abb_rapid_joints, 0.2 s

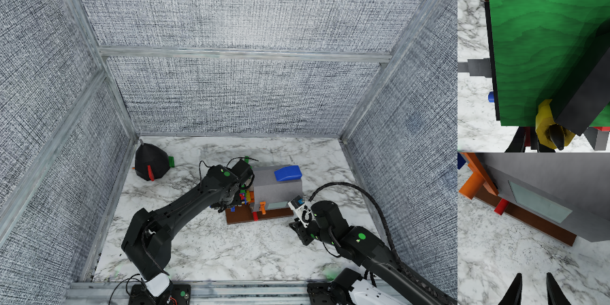R joints 35 48 36 -39 -1 0, 203 -162 134, 51 36 -78, 57 -82 -1, 26. L joints -42 99 85 -68 -10 -48, 276 90 145, 22 2 -97, 11 -99 1, 11. Camera -92 98 900, 63 -3 -78, -1 -100 3
T_ROB_R: MoveAbsJ [34.6,47.8,35.8,-38.8,-1.0,-0.2], vmax, fine, tool0;
T_ROB_R: g_MoveTo 25.9;
T_ROB_L: MoveAbsJ [-41.8,98.5,85.0,-67.5,-9.6,-48.1], vmax, fine, tool0;
T_ROB_L: g_MoveTo 11.5;

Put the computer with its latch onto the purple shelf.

T_ROB_R: g_MoveTo 26.5;
T_ROB_L: MoveAbsJ [-41.8,98.5,84.9,-67.8,-9.6,-48.2], vmax, fine, tool0;
T_ROB_L: g_MoveTo 35.8;
